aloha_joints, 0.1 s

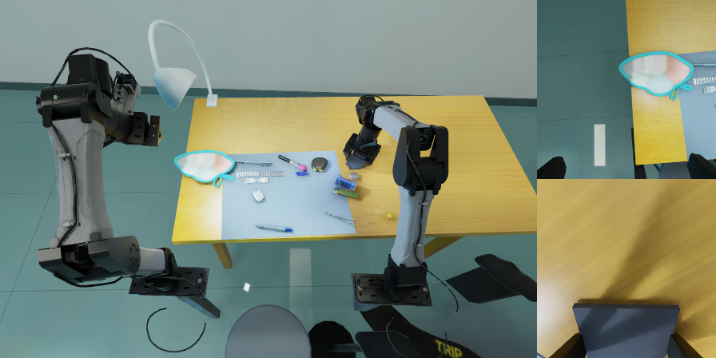R joints 6 130 101 -61 1 37, 429 -263 12, -1 0 -100, -52 -86 1, 57. L joints 12 76 100 -85 6 11, 273 352 319, 47 1 -88, 0 -100 -1, 92. Camera -160 31 873, 50 1 -86, 4 -100 1
[0.209, 1.334, 1.742, -1.486, 0.106, 0.191, 1.00, 0.104, 2.275, 1.764, -1.058, 0.012, 0.643, 0.62]

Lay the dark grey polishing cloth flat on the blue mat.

[0.209, 1.334, 1.742, -1.486, 0.106, 0.191, 1.00, 0.105, 2.249, 1.832, -1.153, 0.012, 0.641, 0.55]
